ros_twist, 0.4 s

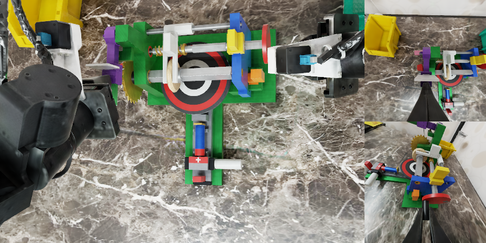R 432 -143 95, 11 87 -48, 97 1 25, 13. L 386 97 184, 58 0 -81, 0 -100 1, 0. Camera 299 -189 692, 7 32 -95, 3 -95 -32

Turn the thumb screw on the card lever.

right_twist: {linear: {x: 0.014, y: 0.000, z: -0.024}, angular: {x: 0.00, y: 0.00, z: 0.00}}
right_gripper: {position: 0.000}
left_twist: {linear: {x: 0.000, y: 0.000, z: 0.000}, angular: {x: 0.00, y: 0.00, z: 0.00}}
left_gripper: {position: 0.000}
